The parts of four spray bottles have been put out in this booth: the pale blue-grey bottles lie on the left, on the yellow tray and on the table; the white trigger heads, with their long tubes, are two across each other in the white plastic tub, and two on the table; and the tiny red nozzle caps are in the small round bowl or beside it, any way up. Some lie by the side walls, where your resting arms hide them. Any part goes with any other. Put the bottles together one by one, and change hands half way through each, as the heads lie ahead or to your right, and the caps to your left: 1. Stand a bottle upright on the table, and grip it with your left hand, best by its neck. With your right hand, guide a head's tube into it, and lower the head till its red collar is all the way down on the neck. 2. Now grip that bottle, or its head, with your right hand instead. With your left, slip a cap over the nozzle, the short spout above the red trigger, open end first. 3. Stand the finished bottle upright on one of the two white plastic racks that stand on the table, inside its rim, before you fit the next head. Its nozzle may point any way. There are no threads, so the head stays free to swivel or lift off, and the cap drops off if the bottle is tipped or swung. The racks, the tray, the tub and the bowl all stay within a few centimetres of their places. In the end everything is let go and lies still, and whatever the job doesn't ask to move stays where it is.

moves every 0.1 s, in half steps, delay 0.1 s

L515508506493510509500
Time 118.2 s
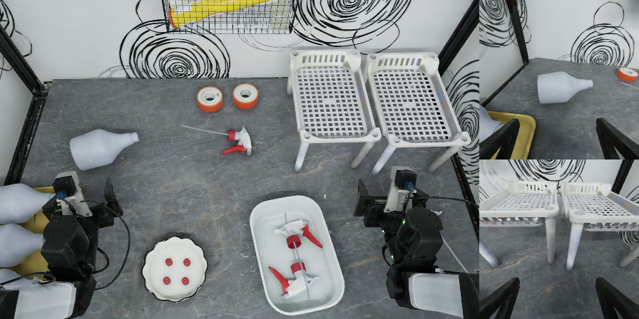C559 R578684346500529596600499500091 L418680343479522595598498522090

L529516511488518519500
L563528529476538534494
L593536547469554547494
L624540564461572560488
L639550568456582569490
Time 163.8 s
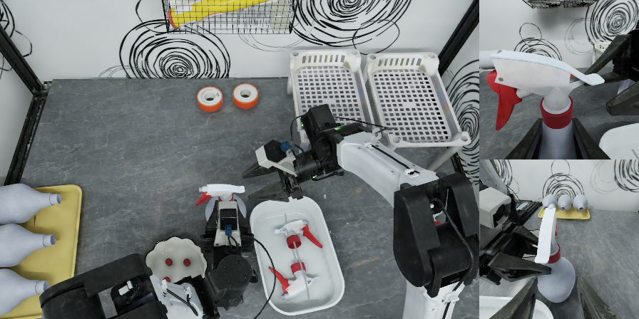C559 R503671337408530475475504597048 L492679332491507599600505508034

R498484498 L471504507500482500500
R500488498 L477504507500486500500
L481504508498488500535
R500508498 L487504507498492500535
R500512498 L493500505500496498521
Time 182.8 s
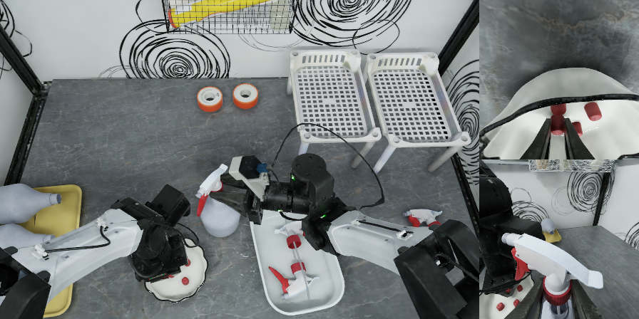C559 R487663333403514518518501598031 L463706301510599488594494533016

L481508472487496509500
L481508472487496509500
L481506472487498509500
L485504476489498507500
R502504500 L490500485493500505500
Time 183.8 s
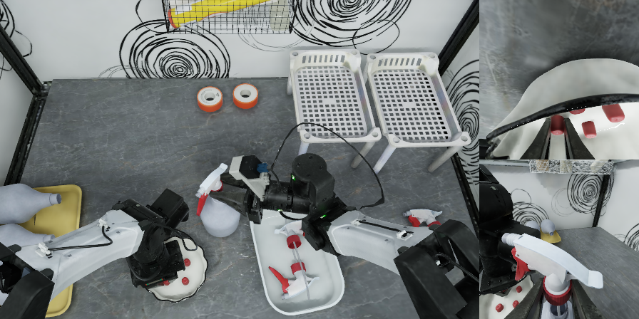C559 R487663333403513518518500598031 L460707298506598482594500535016

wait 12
L502500502500500498514
L500500502500500498513
L500500502500500500509
hold
hold
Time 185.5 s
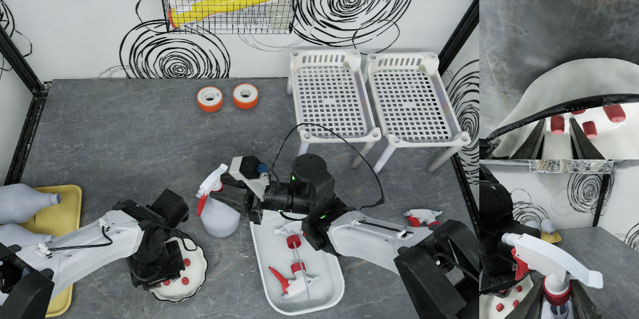C559 R487663333403514518518501598031 L460707297506598482594500535028

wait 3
L498490498
L495484491496500502500
L493462489
L493440489
L498416500502500498500
L502406504504502496500
L504414504513512491500
L504428504518520486500
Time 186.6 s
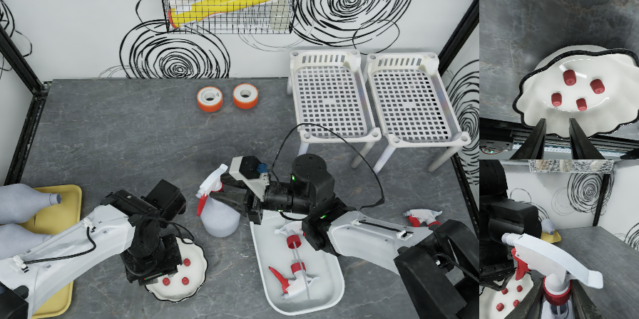C559 R487663333403514518518501598031 L461695299508598484594498534028

L502444502533538476510
L505452507548550465510
L505460507563564455513
L513462513572572448509
L521456525583578443513
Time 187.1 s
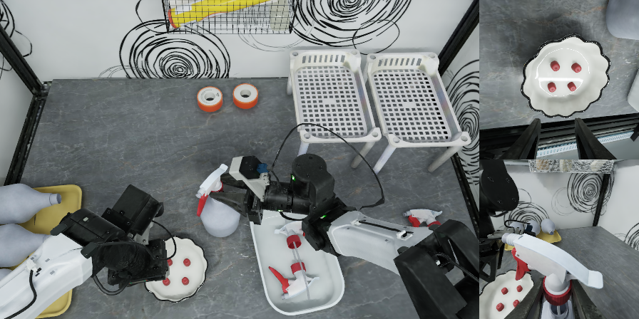C559 R487663333403514518518501598031 L458687297530595510595470500047

L531450532589582442509
L541442551597584441510
L549436564603586441506
L563432582605586439500
L572426591610588438500
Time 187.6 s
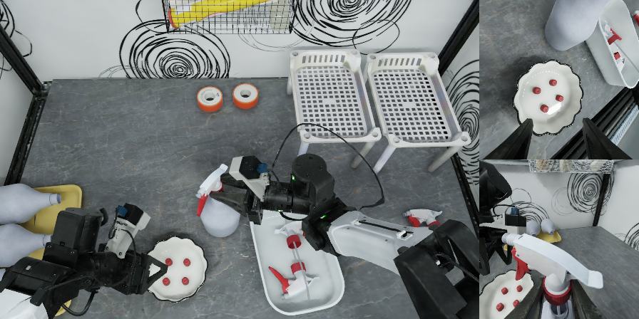C559 R487663333403514518518501598031 L460684304563572529574454451059

L581422600610588438500
L581420602612586436500
L581418602610582436500
L574412607610576436500
L564420590599564445500
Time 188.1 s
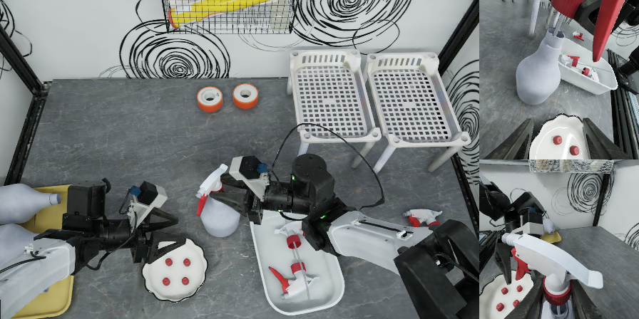C559 R487663333403514518518501598031 L473682324593533517529466410059

L555436565584554453500
L541452529562540467500
L531464508545530477500
L519468496532520485500
L513470495523514489500
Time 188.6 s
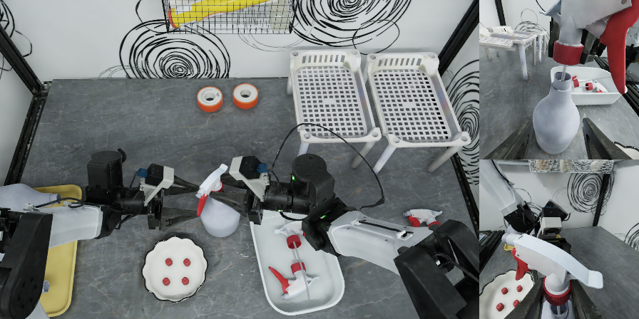C559 R487663333403514518518501598031 L479679333599513506507491401059

L510474497519512492500
L510478497515510492500
L511480495513510493500
L509482495511510493500
L509486495509508495500
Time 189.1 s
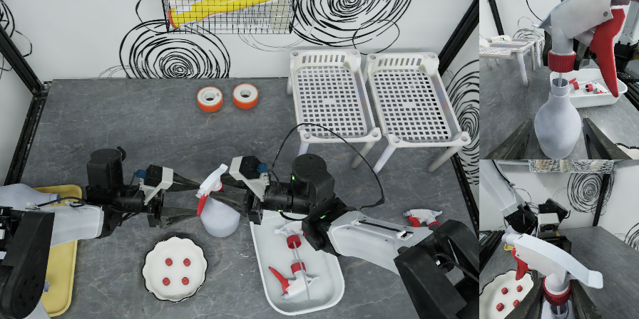C559 R487663333403514518518501598031 L480677333599510503503497400059

L504490498506504497500
L502496498
hold
hold
hold
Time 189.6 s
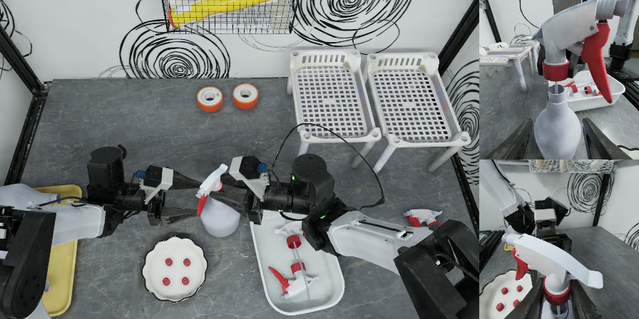C559 R487663333403514518518501598031 L480675333600508502502501400059

hold
L509504505
L519506508500498500500
L531510510500498502495
L535512512502496502495
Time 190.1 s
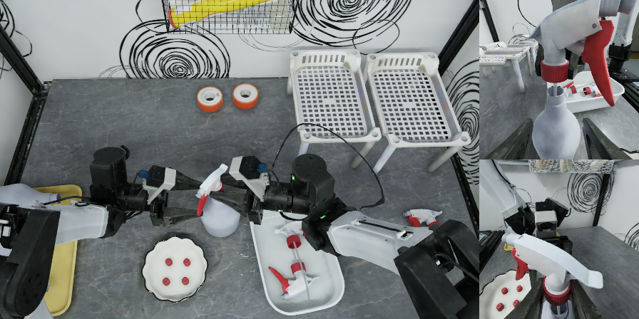C559 R487663333403514518518501598031 L483677332600508499499499400058

L533510514502492502500
L522508517502492502500
L518504516502490502500
L514502516502492502500
L517504514502492502500
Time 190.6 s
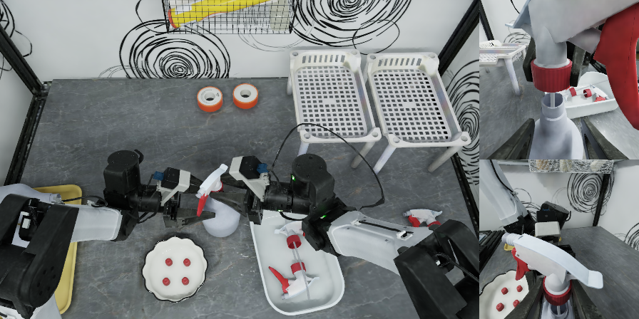C559 R487663333403514518518501598031 L488678332600508499499498400055

L517504514502492502500
L514504516502492502500
L512502515504492500500
L512502515504492500500
L508500515504492500500
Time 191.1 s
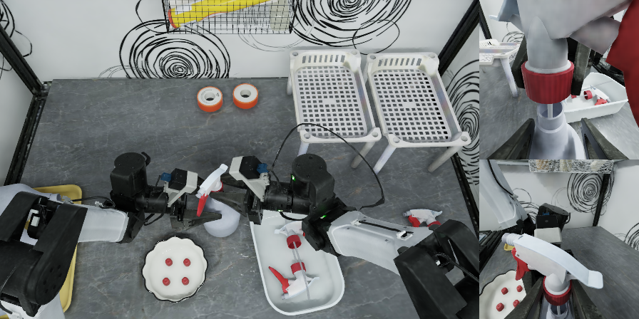C559 R487663333403514518518501598031 L492679331600508498498498400055

L504498515504492502500
L500498516504492502500
L500498516504494502500
L500498514502494502494
L498498514502494502494
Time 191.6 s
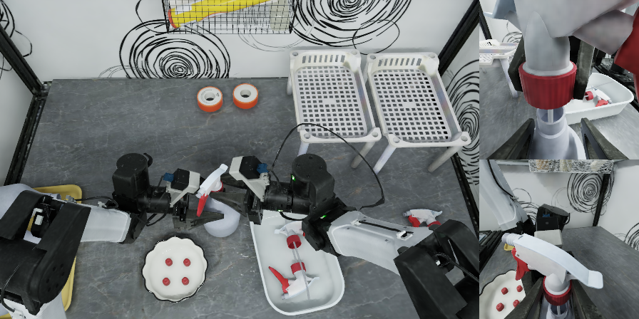C559 R487663333403514518518501598031 L492679332600508499499498400052

L499500510502494502488
L499500508502496500488
L499498506502496500488
L498498502502498500488
L500498502502500500494
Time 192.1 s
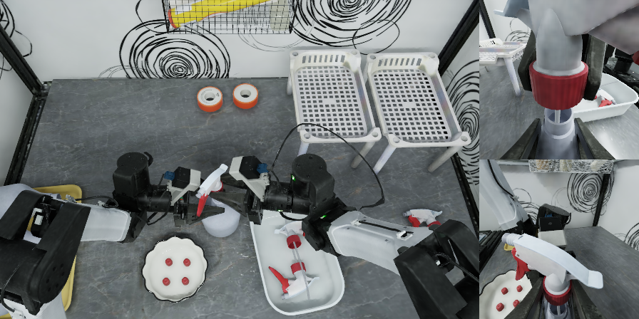C559 R487663333403514518518501598031 L492679333600509501501498400039

L498496502502500500494
L498496500502500500494
L500498500500500500504
hold
hold
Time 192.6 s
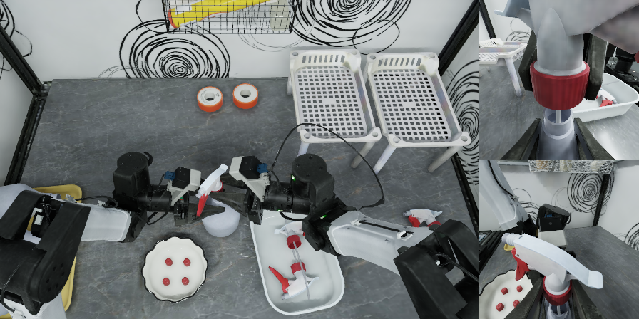C559 R487663333403514518518501598031 L492679333600509501501499400038

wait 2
R500500500498498500500
R500500500496496502500
R502500502492490503500
R502500504487486505500
R503500508481478508500
R499502510477474509500
R499508508473470511500
R500506502473468511500
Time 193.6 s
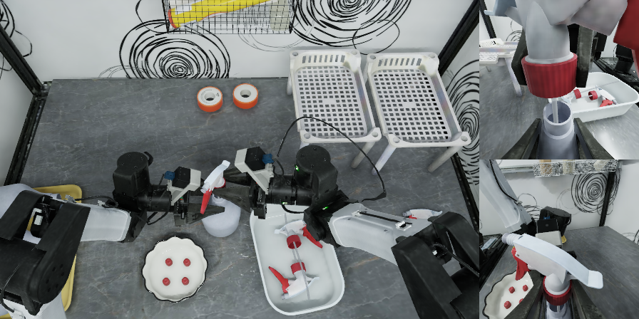C559 R488663334401511508509512599031 L492679333600509501502498400038

R500502500477468511500
R500498500481470512500
R500506498485476510500
R500516498487480509500
R498526496491486505500
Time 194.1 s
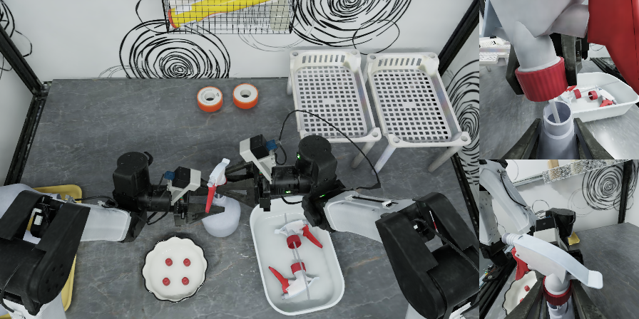C559 R489664335400505494496524597031 L492679333600509501502498400038

R496534496496488504500
R496534496498490504500
R496536496498492502500
R496530496498494502500
R498524496
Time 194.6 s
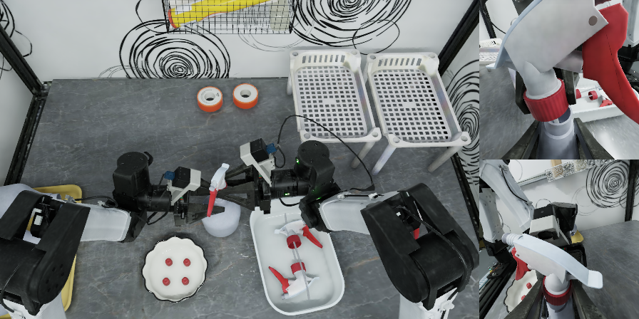C559 R489668335400503491492525596031 L492679333600509501502499400038

R498520496
R498522496
R498524496
R500524498496496498500
R500524498494496497500
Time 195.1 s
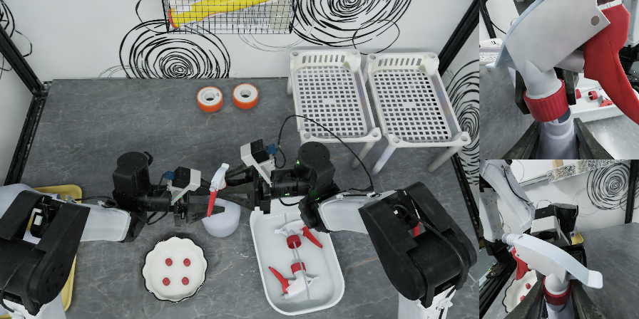C559 R489668334400502491492524597031 L492679333600509501502499400038

R498520498496496498500
R498512498
R500510498
R500510500
R500510500
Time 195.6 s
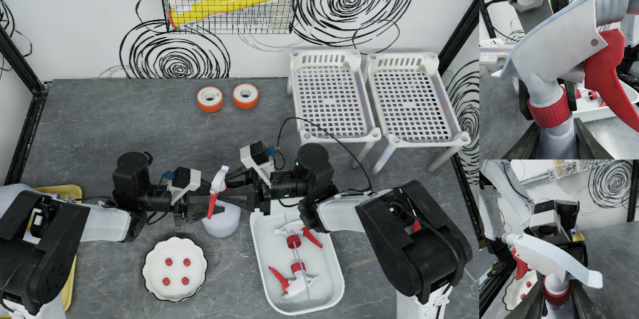C559 R489670334401502489490524597031 L492679333600509501502498400038

R498510500
R500510500
R500508502
R500508504496504498500
R500508502494504497500
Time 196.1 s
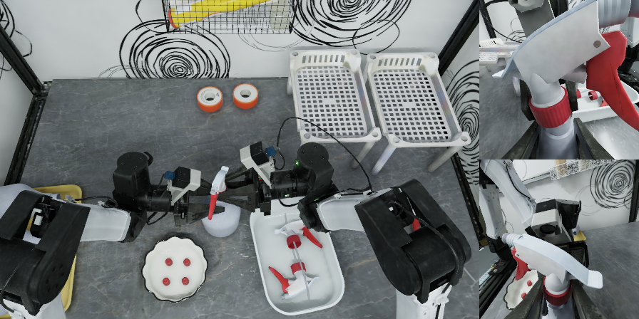C559 R489670334401502488489524597031 L492679333600509501502498400038

R500508502494504497500
R502508502
R502506502
R502506502
R497502492
R494498483
R494500479498502500500
R493500473500502498500
R491502473504500498500
R491502473506498497500
